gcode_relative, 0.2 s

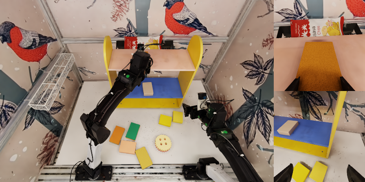R 310 -258 258, 91 20 -37, 21 -98 0, 94. L 485 33 429, 95 -10 -30, -10 -100 1, 59. Camera -122 57 898, 64 0 -77, 0 -100 -1

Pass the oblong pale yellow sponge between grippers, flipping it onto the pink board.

T1 G91 G1 X0.0 Y0.0 Z0.0 A0.0 B0.0 C0.0 S94.0
T2 G91 G1 X0.0 Y-1.0 Z-0.5 A0.0 B0.5 C0.0 S82.0
